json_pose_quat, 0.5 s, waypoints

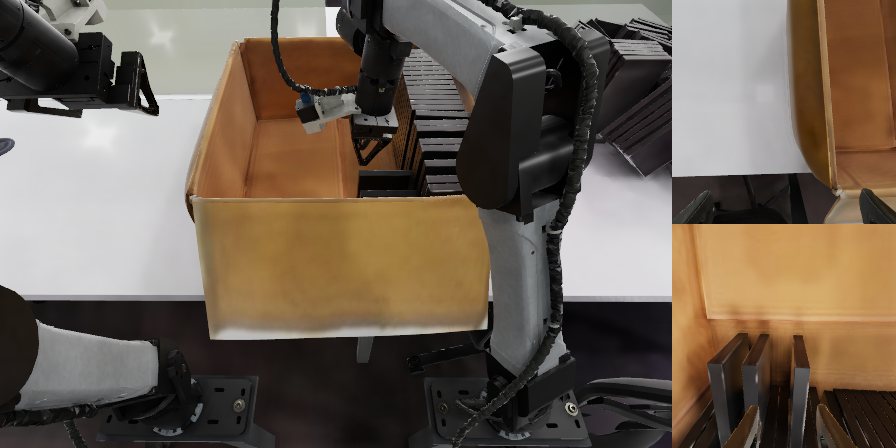R 366 -37 168, -5 13 -99, 100 7 -4, 37. L 275 274 318, 47 -2 -88, 0 -100 2, 93. Camera -80 -2 565, 59 2 -80, 1 -100 -1
{"right": {"position": [0.366, -0.037, 0.168], "rotation": [0.061, -0.683, -0.727, -0.030], "gripper": 0.037}, "left": {"position": [0.275, 0.274, 0.318], "rotation": [0.011, 0.971, 0.000, 0.240], "gripper": 0.093}}

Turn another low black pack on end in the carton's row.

{"right": {"position": [0.380, -0.039, 0.123], "rotation": [-0.004, -0.700, -0.714, -0.001], "gripper": 0.038}}
